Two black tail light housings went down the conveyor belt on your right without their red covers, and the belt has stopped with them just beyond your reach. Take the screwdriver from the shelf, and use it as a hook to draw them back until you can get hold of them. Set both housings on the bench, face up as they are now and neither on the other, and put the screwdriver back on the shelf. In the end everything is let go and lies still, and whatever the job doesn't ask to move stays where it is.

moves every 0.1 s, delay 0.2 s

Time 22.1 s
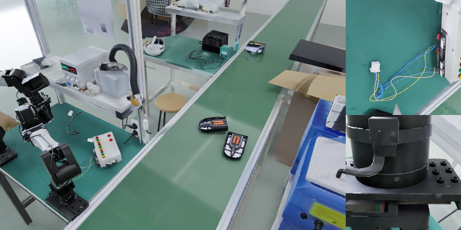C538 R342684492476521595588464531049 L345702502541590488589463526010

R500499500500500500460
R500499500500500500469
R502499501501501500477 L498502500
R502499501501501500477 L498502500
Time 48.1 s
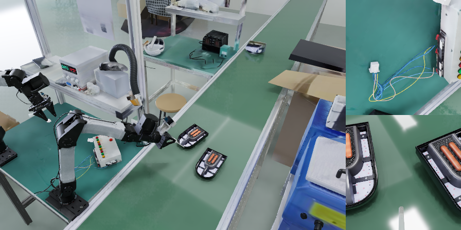C538 R503713476576551540547500412024 L345702502541590488589463527047

R499481486503504495490
R500481489503504495490
R501482491502504496490
R500484491502503497490
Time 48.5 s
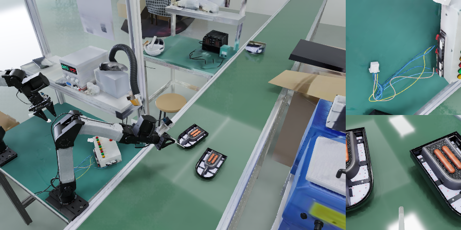C538 R502712474578548540546500411024 L345702502541590488589463527047

R499484491502503497490
R499485491502503497490
R499485492502503497490
R499485492502503497490
R499484492502503497490
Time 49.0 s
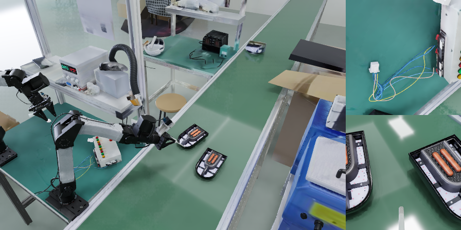C538 R503711474579547540545500411024 L345702502541590488589463527047

R499485492502503498490
R499485492502503498490
R499485492502503498490
R499485492502503498490
R499485492502503498490
R499485492502503498490
R499487492501503498490
R499493494
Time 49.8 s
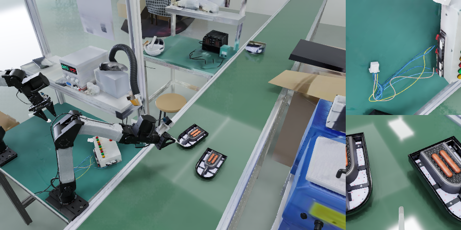C538 R503710474579546540545500411024 L345702502541590488589463527047

R499500497
R499505498
R499506498
R499506498
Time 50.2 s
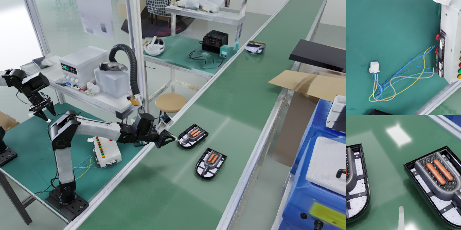C538 R503706472581543540544500410024 L345702502541590488589463527047

R499506498
R499505499
R499506498
R499505499
R487498492500500501490
R476491485500499500490
R467484479501498498490
R477483485501497497490
R477484488501496498490
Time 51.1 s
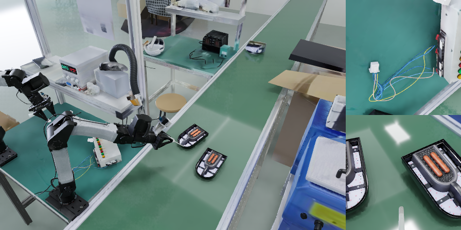C538 R498706469581543538542500409024 L345702502541590488589463527047

R474490489500495499490
R465492484499494500490
R473493489499495500490
R473490492499494499490
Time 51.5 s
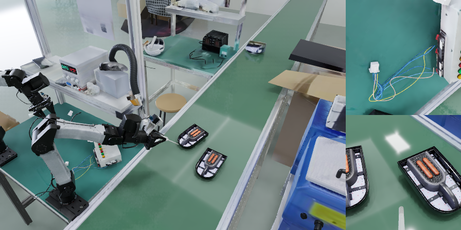C538 R490698463583539540543501410024 L345702502541590488589463527047

R470493494499493500490
R463496490499492501490
R472497493499493501490
R471495498499492501490
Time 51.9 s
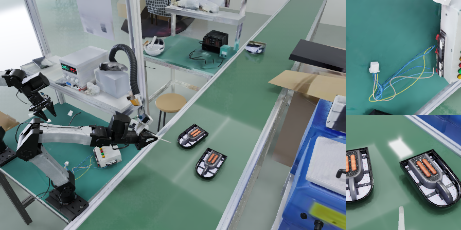C538 R481692458583535543545501411024 L345702502541590488589463527047

R467499501499490502490
R458500500499489502490
R468501501499491502490
R467500506499489502490
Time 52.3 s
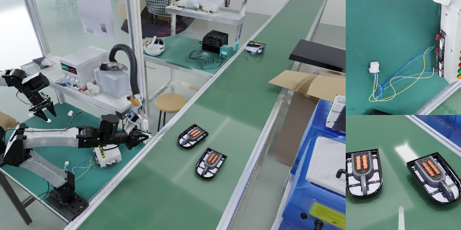C538 R471687455582532547550501413024 L345702502541590488589463527047

R466504510498488503490
R458505511498486503490
R467505510498489503490
R466505514499487503490
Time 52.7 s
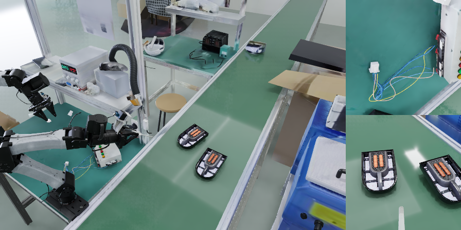C538 R461683454579529554556501417024 L345702502541590488589463527047

R464508518498486504490
R457507519498484503490
R466506516498487503490
R467506515498487503490
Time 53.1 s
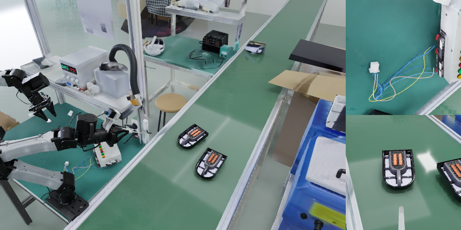C538 R450680457574527561564500423024 L345702502541590488589463527047

R465508516497487503490
R458507518497485502490
R468506513497488502490
R469505510497490501490
